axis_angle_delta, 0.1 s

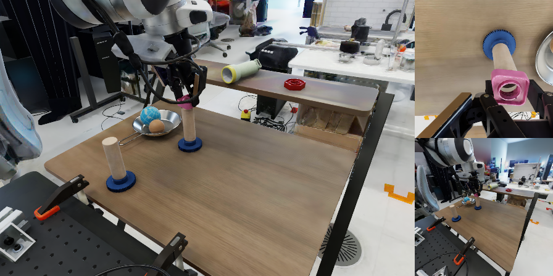R 613 79 131, 21 0 -98, -1 100 -1, 42. Camera 185 -321 401, 65 53 -55, 61 -79 -4

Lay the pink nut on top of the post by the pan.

position: 0.2 0.1 -0.6; rotation: 0.71 0.55 -0.43 0.2; gripper: 0.3
